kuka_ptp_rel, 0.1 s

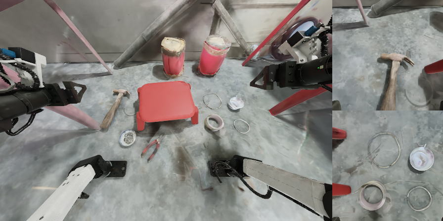R joints -12 76 99 -84 -7 -11, 274 -348 320, 49 1 -87, 0 -100 -1, 94. L joints 18 51 64 -48 15 11, 272 357 307, 83 1 -56, 1 -100 -1, 94. Camera 41 5 564, 47 0 -88, 0 -100 -1

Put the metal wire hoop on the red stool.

R: PTP_REL {A1 -0.02, A2 0.20, A3 -0.64, A4 0.89, A5 -0.01, A6 -0.03}
R: GRIP(53.8)
L: PTP_REL {A1 -1.09, A2 -0.90, A3 -0.51, A4 -0.25, A5 -0.98, A6 -0.72}
